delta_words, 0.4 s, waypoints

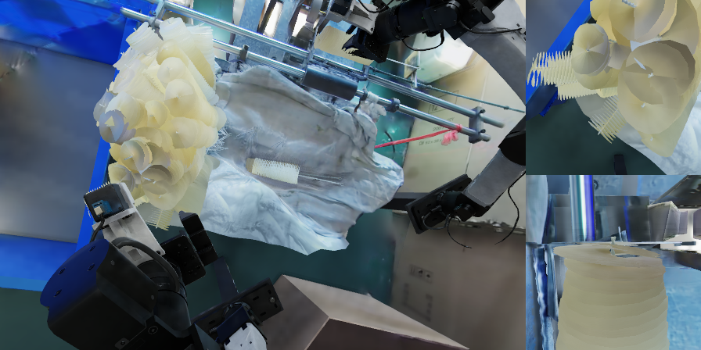R 308 602 313, -33 94 10, 30 1 95, 29. L -61 449 -59, -18 90 40, 90 -1 43, 95. Camera 754, 20 98 5, 98 -20 0

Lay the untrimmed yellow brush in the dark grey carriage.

R right 8 up 2 away 28 ccw 3 tipleft 1 close 29 L right 0
